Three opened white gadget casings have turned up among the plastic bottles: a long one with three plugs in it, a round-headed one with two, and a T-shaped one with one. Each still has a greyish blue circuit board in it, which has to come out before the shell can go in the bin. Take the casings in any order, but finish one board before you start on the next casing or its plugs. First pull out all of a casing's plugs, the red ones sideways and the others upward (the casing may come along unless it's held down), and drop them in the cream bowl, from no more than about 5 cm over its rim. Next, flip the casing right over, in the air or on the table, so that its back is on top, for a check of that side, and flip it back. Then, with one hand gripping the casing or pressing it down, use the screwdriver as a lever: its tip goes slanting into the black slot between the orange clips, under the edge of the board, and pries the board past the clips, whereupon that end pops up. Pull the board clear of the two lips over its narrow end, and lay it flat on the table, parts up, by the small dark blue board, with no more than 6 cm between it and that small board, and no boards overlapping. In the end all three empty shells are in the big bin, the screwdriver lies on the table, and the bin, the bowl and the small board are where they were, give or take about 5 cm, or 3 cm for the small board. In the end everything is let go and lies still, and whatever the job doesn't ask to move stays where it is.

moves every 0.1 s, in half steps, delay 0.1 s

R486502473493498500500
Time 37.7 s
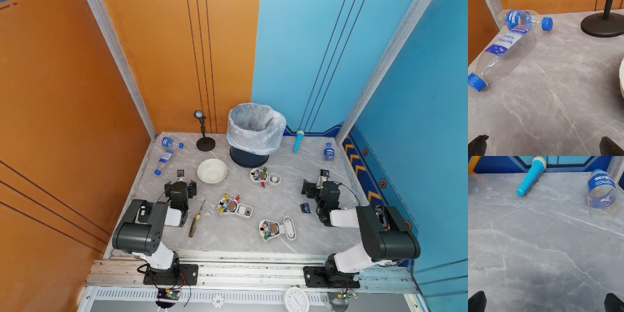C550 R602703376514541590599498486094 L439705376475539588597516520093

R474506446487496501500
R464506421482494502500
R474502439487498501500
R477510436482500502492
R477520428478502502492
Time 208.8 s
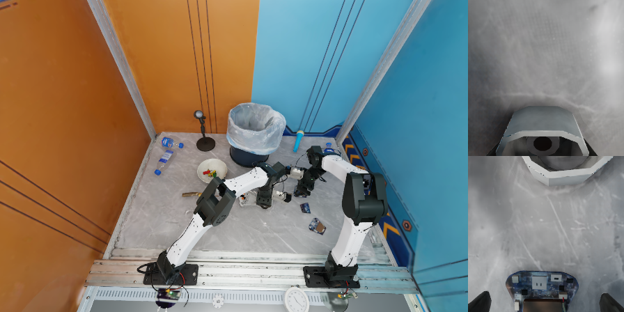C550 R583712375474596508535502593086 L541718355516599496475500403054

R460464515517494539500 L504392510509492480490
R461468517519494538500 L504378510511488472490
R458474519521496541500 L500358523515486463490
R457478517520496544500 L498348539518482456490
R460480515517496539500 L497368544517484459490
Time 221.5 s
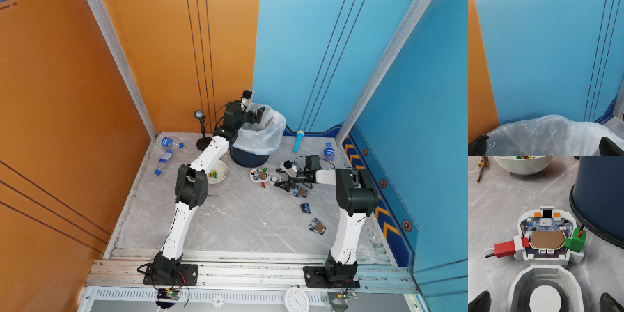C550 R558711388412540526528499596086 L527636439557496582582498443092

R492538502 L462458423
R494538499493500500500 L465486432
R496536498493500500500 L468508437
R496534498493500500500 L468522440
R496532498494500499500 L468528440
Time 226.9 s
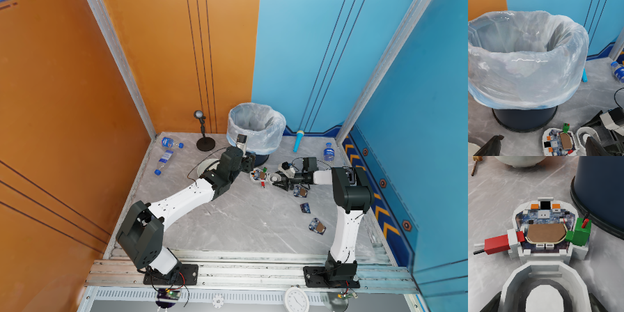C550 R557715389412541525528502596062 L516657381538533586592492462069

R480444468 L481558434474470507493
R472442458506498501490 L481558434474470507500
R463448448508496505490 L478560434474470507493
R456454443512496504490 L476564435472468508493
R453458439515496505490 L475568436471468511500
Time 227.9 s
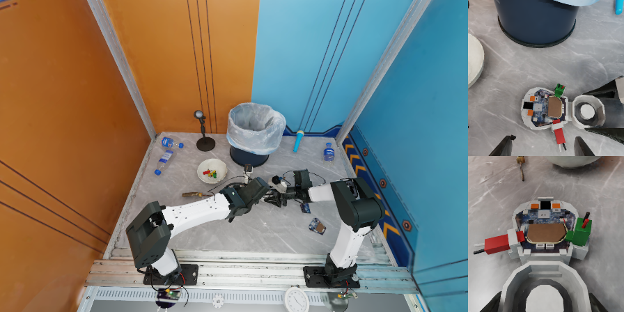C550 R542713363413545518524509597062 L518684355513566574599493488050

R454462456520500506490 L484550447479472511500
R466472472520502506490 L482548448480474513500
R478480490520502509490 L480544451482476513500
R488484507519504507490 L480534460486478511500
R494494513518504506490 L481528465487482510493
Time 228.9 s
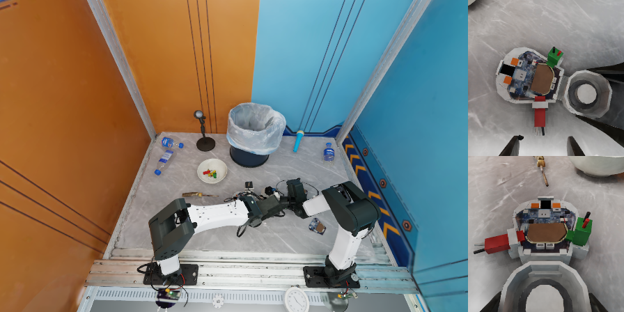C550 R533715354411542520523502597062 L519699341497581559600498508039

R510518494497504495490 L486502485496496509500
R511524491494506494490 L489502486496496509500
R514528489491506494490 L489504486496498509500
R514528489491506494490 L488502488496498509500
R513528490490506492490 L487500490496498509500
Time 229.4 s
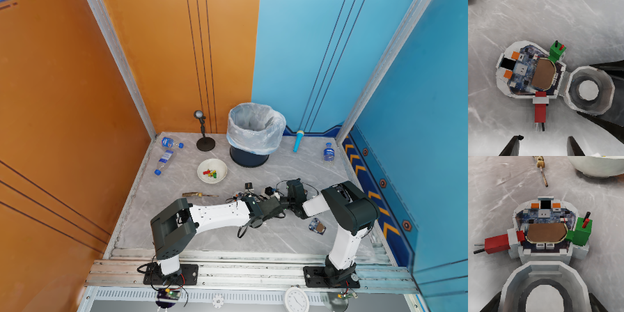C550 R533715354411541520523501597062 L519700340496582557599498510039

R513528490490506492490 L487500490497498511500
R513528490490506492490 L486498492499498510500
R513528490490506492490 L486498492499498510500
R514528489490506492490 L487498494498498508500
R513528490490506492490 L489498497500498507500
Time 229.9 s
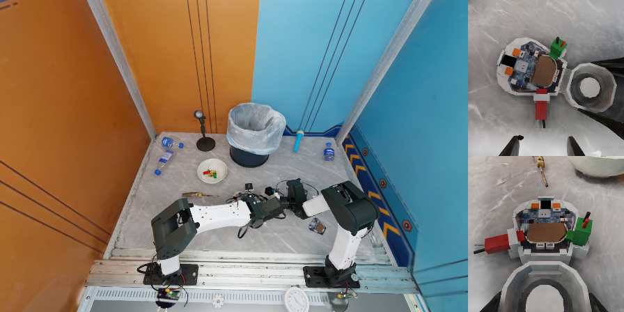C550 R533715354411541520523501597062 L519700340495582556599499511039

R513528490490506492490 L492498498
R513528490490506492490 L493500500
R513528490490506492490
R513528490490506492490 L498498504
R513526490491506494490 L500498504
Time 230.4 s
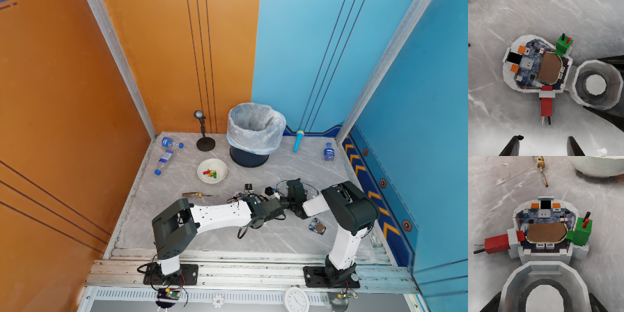C550 R533715354411541520523501597062 L518700339492583555599502511039

R513528490490506492490
R513526490490506492490
R513526490490504492490
R513526490490504492490
R513526490490504492490
R513526490490504492490 L502522508501500497500
R513526490490504492490 L505542516501502494500
R513526490490504492490 L504542514
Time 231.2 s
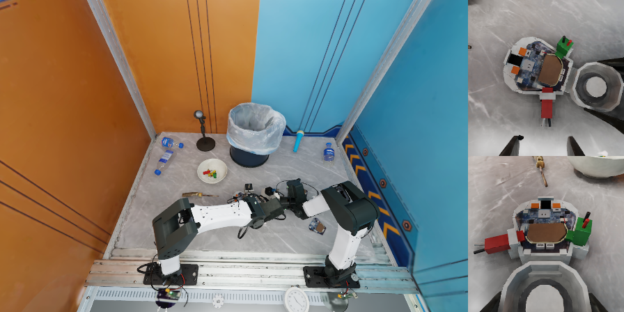C550 R533715354411541521523501597062 L518701339492582557599501511039

R513526490490504492490 L498550513
R513526490490504492490 L499546514
R513526490490504492490 L498546515
R513526490490504492490 L495538510
R513526490490504492490 L495532508
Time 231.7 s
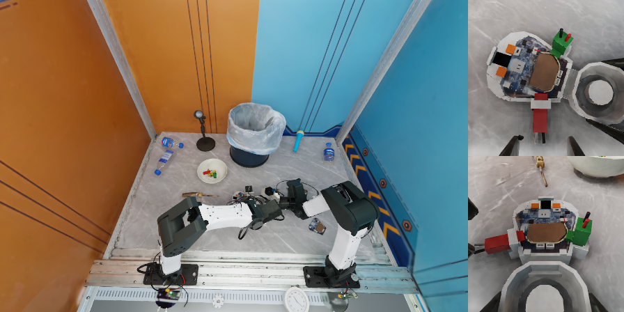C550 R533715354411541521523501597062 L519708342493582557599500511039

R513526490490504492490 L495528508
R513526490490504492490 L493530507
R513526490490504492490 L490534506
R513526490490504492490 L490534504
R513526490490504492490 L490532504
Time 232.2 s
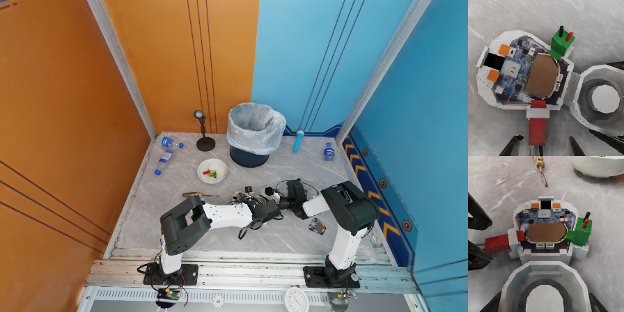C550 R533715354411541521523501597062 L519712343494581558599500511039

R513526490490504492490 L492528502
R513526490490504492490 L491522501
R513526490490504492490 L491518501
R513526490490504492490 L490516499
R513526490490504492490 L489516497
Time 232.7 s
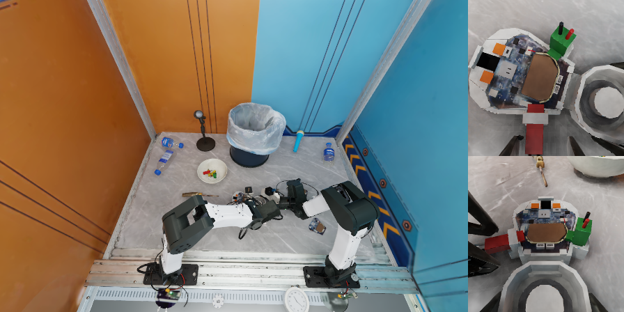C550 R533715354411541521523501597062 L519713344494581558599499511039

R513526490490504492490 L489518497
R513526490490504492490 L491514496
R513526490490504492490 L498508497
R513526490490504492490 L501504497
R513526490490504492490 L502502496
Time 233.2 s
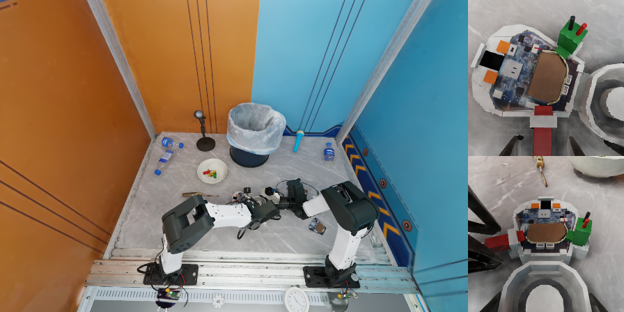C550 R533715354411541521523501597062 L518715344493582557599501511039

R513526490490504492490 L501502497
R513526490490504492490
R513526490490504492490
R513526490490504492490
R513526490490504492490 L498500501502498499461
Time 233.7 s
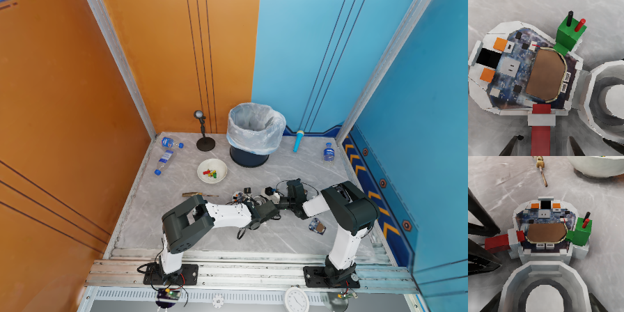C550 R533715354411541521523501597062 L518715344494582557599500510039

R513526490490504492490 L498500501502498499461
R513526490490504492490 L500500500502498499485
R513526490490504492490 L500498500502500499488
R513526490490504492490 L500498500502500499488
R513526490490504492490 L500498500502500499488
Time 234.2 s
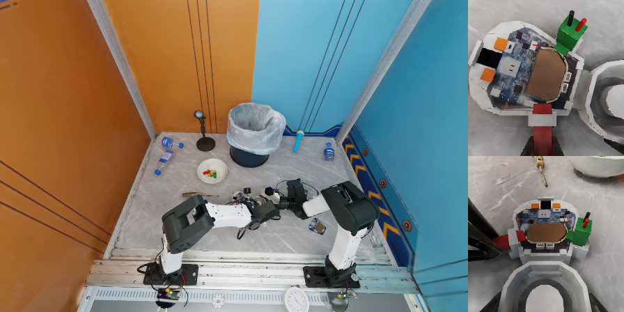C550 R533715354411541521523501597062 L518716344494582557599500510013

R513526490490504492490 L501502486497500499490
R513526490490504492490 L503506470496502500490
R513526490490504492490 L503508458491502501490
R513526490490506492490 L501510452489504502490
R513526490490506492490 L503510451487504501490
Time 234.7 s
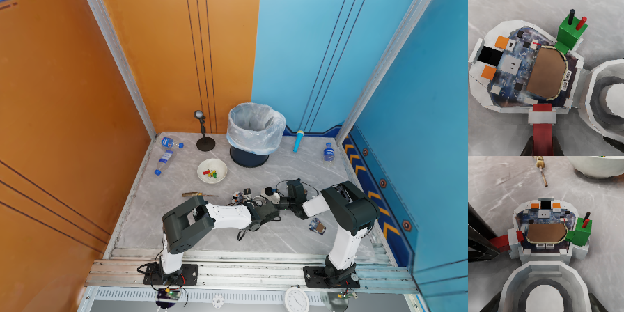C550 R533715354411541521523501597062 L518716343494581558599499511013

R513526490490506492490 L503510447487506501490
R514526492489506493490 L505510443487506501490
R515526493489506493490 L504508441487508501490
R516526495489506493490 L505508439485508502490
R514526496489508493490 L506508438484508501490
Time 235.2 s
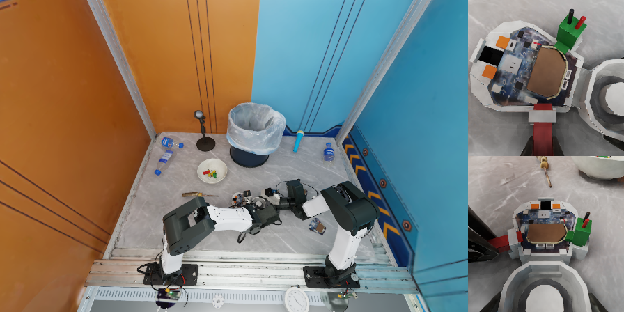C550 R533715353411541519521501598062 L518716341493580560599499513013

R513526499489508493490 L507508435482508502490
R514526501488510491490 L507508439481510500490
R515526502489512490490 L508508444481510500490
R516526507489512490490 L509508445481510500490
R516526507489514490490 L510508447481510500490
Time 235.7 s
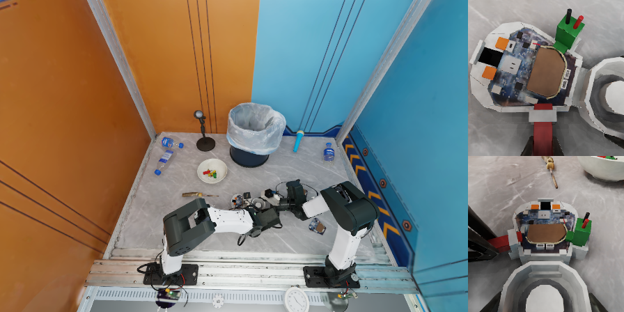C550 R533715352410540517519500598062 L518716340492579560599500514013

R516526507488514491490 L510508447481510500490
R517526508489514490490 L510508447481512500490
R517526508489514490490 L510508447481512500490
R517526508489514490490 L510508447481512500490
R517526508489514490490 L510504444476510499490
R517524508489514490490 L510500440470510497490
R517526508489514490490 L511500434470510497490
R517526508489514490490 L514500431470510497490
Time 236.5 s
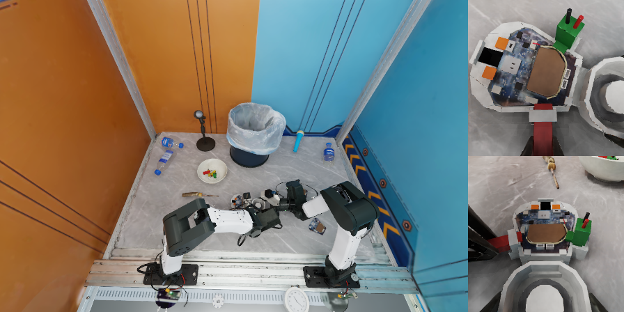C550 R532715351410540516518500598062 L517716339492580559599500514013

R518526510489514490490 L512500436476508499490
R518526510489514490490 L511500449480504498490
R517526508489514490490 L508494463487502498490
R517526508489514490490 L507490472494500499490
R517526508489514490490 L507486481
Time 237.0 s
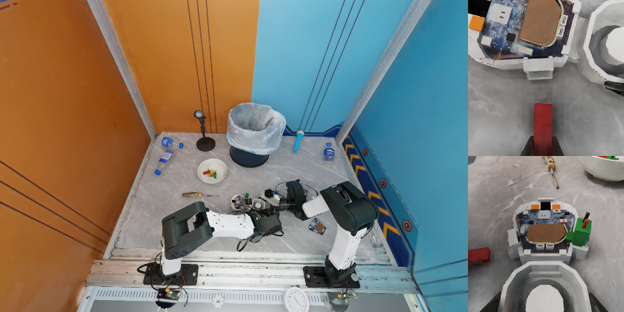C550 R532715351410540516518501598062 L519717330494586550600501510013

R517526508489514490490 L506486487
R519526507491512489490 L505486492
R519526507491512489490 L505486492
R519526507491512489490 L506486494
R519526507491512489490 L506486494
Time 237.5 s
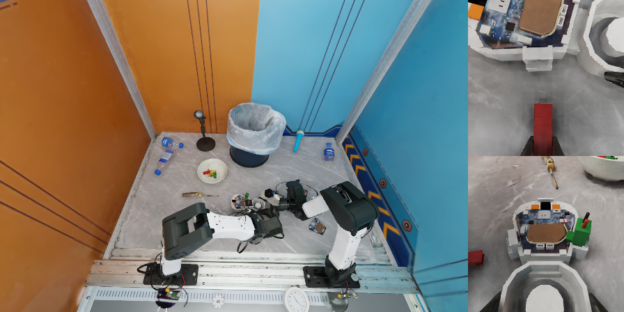C550 R532715352410540517519502598062 L519717328494586550599501510013

R519526507491512489490 L507486496
R519526507491512489490 L508486498
R519526507491512489490 L506488499
R519526507491512489490 L503492501
R519526507491512489490 L503492501
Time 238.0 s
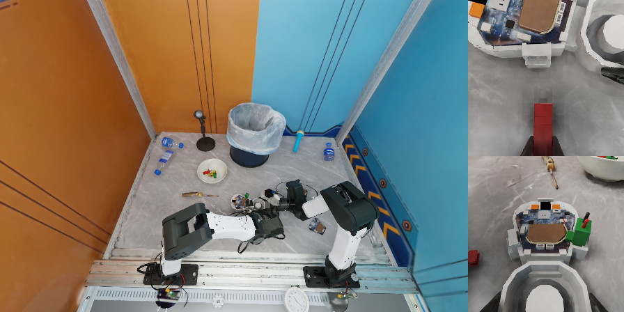C550 R532715352410540517519502598062 L519717327494587549600501510013

R519526507491512489490 L503494501
R519526507491512489490 L503496501
R519526507491512489490
R519526507491512489490
R519526507491512489490
R519526507491512489490 L497472507
R519526507491512489490 L496442512500502500490
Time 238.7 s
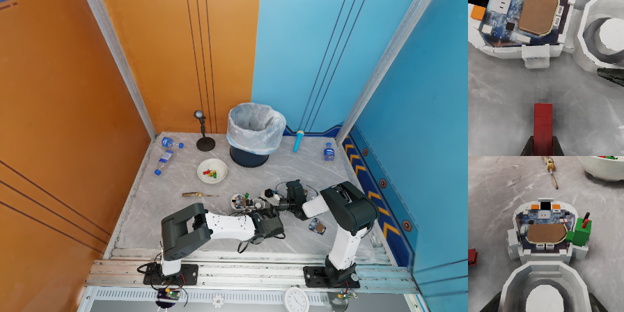C550 R532715352410540517519502598062 L520715327495587549600501510013

R519526507491512489490 L483438537502508499490
R519526507491512489490 L466450559503512501490
R519526507491512489490 L452474567501514506490
R519526507491512489490 L449492569502518511490
R519526507491512489490 L454502566502524511490
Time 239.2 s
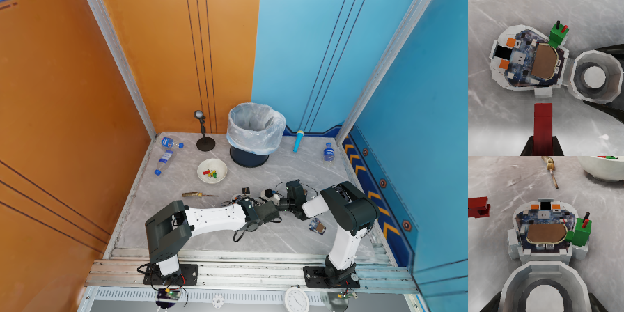C550 R532715352410540517519502598062 L516703336499586551600497508013

R519526507491512489490 L460500569504524507490
R519526507491512489490 L463494574505526504490
R519526507491512489490 L468488578506526501490
R519526507491512489490 L469490575506526501490
R519526507491512489490 L470490577507528500490
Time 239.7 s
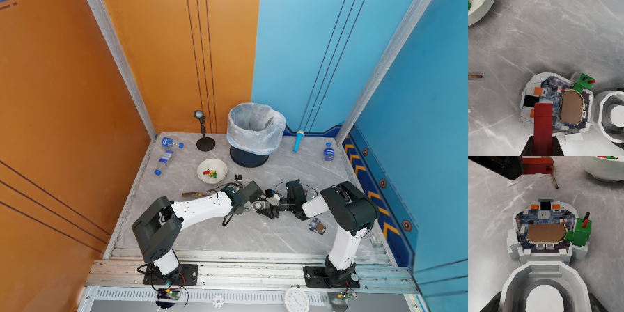C550 R532715352410540517519502598062 L506700350501585552600499499013

R519526507491512489490 L470490577507528500490
R519526507491512489490 L472488576506528499490
R519526507491512489490 L473486578508528498490
R519526507491512489490 L476480583510528496490
R519526507491512489490 L482472586511528495490
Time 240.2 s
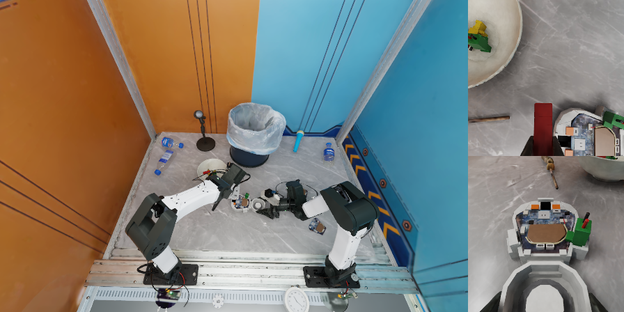C550 R532715352410540517519502598062 L496699364506586552599501488013

R519526507491512489490 L485472594513530494490
R519526507491512489490 L485480598514530496490
R519526507491512489490 L486496588512530497490
R519526507491512489490 L485514587512532497490
R519526507491512489490 L489518582512534497490
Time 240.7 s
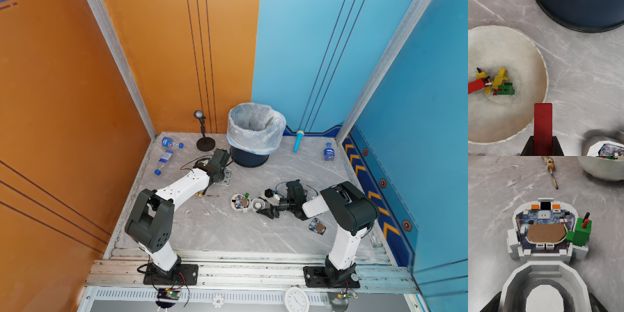C550 R532715352410540517519502598062 L489694378514583553597499476013

R519526507491512489490 L491518581514534496490
R519526507491512489490 L501510563514528496490
R519526507491512489490 L506508555516526495490
R519526507491512489490 L506508552516524495490
R519526507491512489490 L502512557516520495490
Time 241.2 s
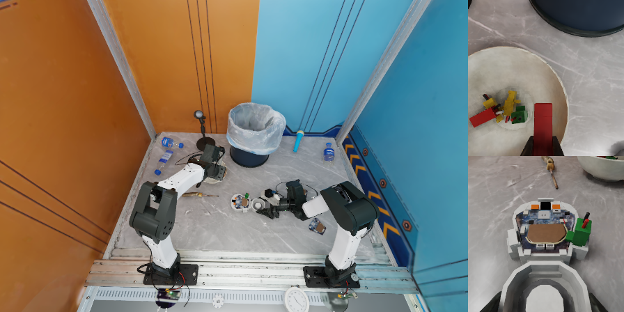C550 R532715352410540517519502598062 L485698386521583552593500463013

R519526507491512489490 L498514555514518496490
R519526507491512489490 L502510548514516496490
R519526507491512489490 L504506545515514493490
R519526507491512489490 L504506545515514493490
R519526507491512489490 L502508546513512494490
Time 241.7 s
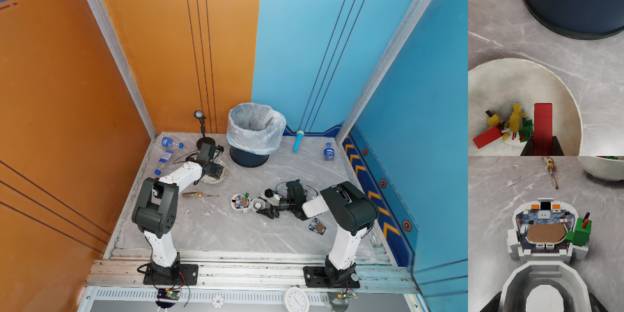C550 R532715352410540517519502598062 L483700391526581552590500456013

R519526507491512489490 L501510544511512495490
R519526507491512489490 L502506538511510495490
R519526507491512489490 L505502535511508495490
R519526507491512489490 L505500532511506495490
R519526507491512489490 L506500529511504495490
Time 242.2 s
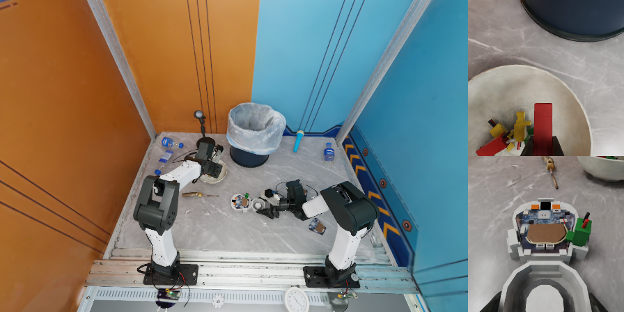C550 R532715352410540517519502598062 L483701393528581552588500453013

R519526507491512489490 L506502529511504495490
R519526507491512489490 L505502527510504496490
R519526507491512489490 L503502524510504496490
R519526507491512489490 L502498518508502498490
R519526507491512489490 L503494512506500499490
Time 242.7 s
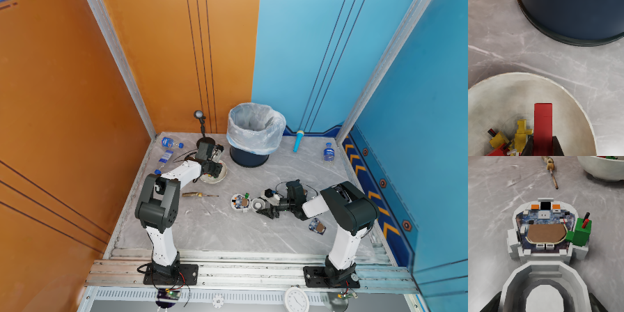C550 R532715352410540517519502598062 L483702395530579553587500451013

R519526507491512489490 L504494507
R519526507491512489490 L501498502
R519526507491512489490
R519526507491512489490
R519526507491512489490
R519526507491512489490
R519526507491512489490
R519526507491512489490
R519526507491512489490 L499504498
R519526507491512489490 L499504498
R519526507491512489490
R519526507491512489490
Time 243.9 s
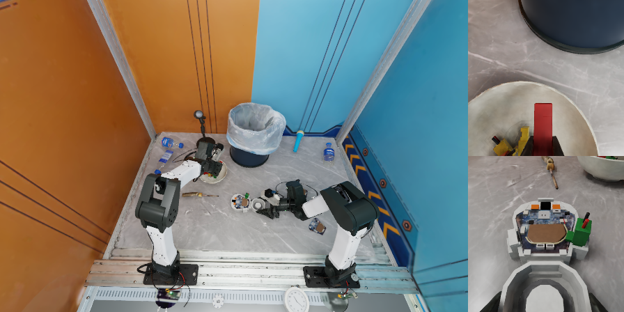C550 R532715352410540517519502598062 L483702397531578555587500451013

R519526507491512489490
R519526507491512489490
R519526507491512489490 L499502498500500500525
R519526507491512489490 L499502498500500500526
R519526507491512489490 L499502498500500500520
R519526507491512489490
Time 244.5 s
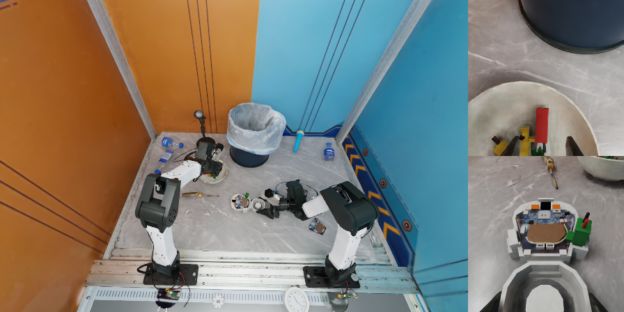C550 R532715352410540517519502598062 L483702397531578555587500451037

R519526507491512489490
R519526507491512489490
R519526507491512489490 L517488478501496497500
R519526507491512489490 L535474457501492494500
R519526507491512489490 L533474459501492494500
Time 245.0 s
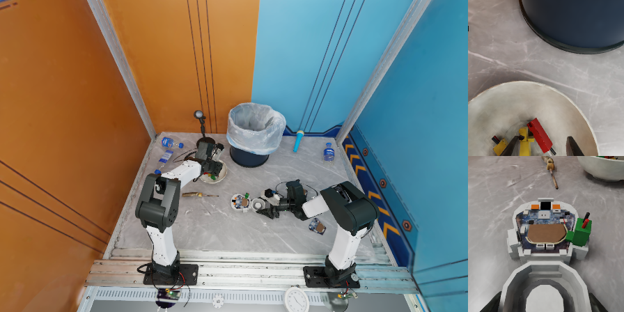C550 R532715352410540517519502598062 L484702396530578555588500452038

R519526507491512489490 L542470451503494493500
R519526507491512489490 L543472448506492494500
R519526507491512489490 L547484436505492497500
R519526507491512489490 L536484455505494497500
R519526507491512489490 L538480458507494496500
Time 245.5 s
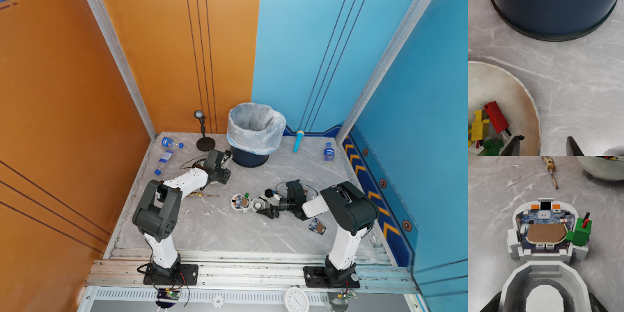C550 R532715352410540517519502598062 L494702384531579553588498452038

R519526507491512489490 L538480458507492496500
R519526507491512489490 L544484442507492496500
R519526507491512489490 L537480456507494496500
R519526507491512489490 L535480457507494496500
R519526507491512489490 L535482457507492496500
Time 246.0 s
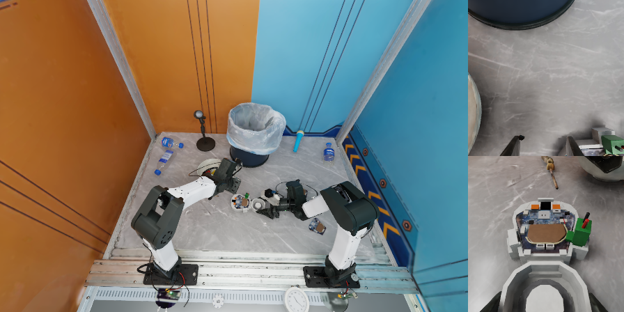C550 R532715352410540517519502598062 L504702374531579553587498451038

R519526507491512489490 L539486448507492496500
R519526507491512489490 L536486455507494496500
R519526507491512489490 L526484465507492496505
R519526507491512489490 L518484475507490496505
R519526507491512489490 L516484476507490496500
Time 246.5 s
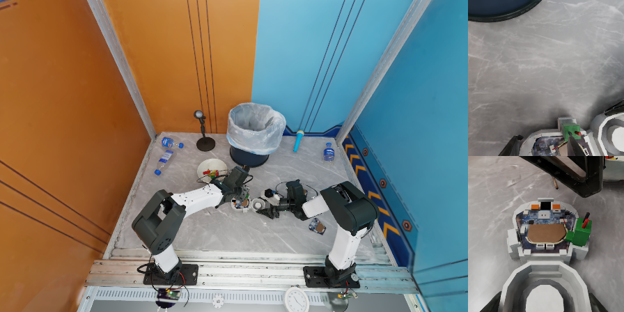C550 R532715352410540517519502598062 L513702365531579553587499451041

R519526507491512489490 L515484474507492496500
R519526507491512489490 L512484478507494496500
R519526507491512489490 L505484485505494497500
R519526507491512489490 L504484488505494497500
R519526507491512489490 L504484488505494497500
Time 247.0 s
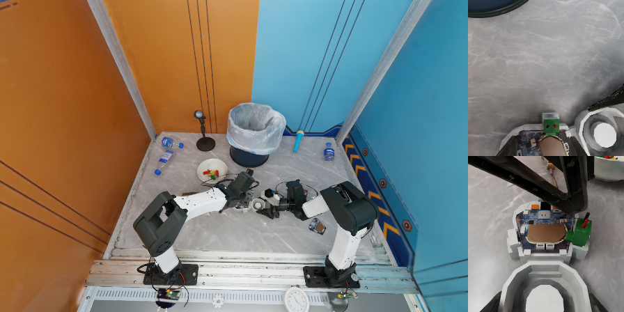C550 R532715352410540517519502598062 L516702361530578554588499452042

R519526507491512489490 L505484485505496497500
R519526507491512489490 L505484485505496497500
R519526507491512489490 L501486490505496497500
R519526507491512489490 L497486495505494497500
R519526507491512489490 L492486498503494498500
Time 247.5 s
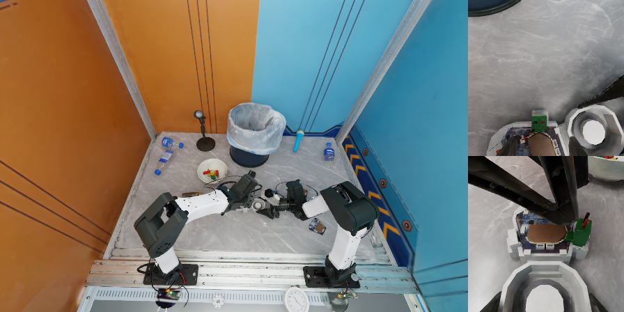C550 R532715352410540517519502598062 L519702359530578555588499453042

R519526507491512489490 L492486498503496498500
R519526507491512489490 L493486497
R519526507491512489490 L493486497
R519526507491512489490 L493488497
R519526507491512489490 L493494497
